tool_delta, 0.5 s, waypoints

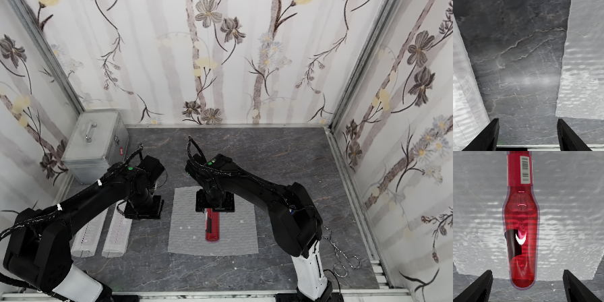R -31 797 390, -3 100 0, 100 3 2, 75. L -248 798 366, 0 100 -1, 100 0 -2, 62. Camera 891, 1 78 63, 100 -1 0

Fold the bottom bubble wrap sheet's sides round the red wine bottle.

R486583510496498500492 L511568523500501495499
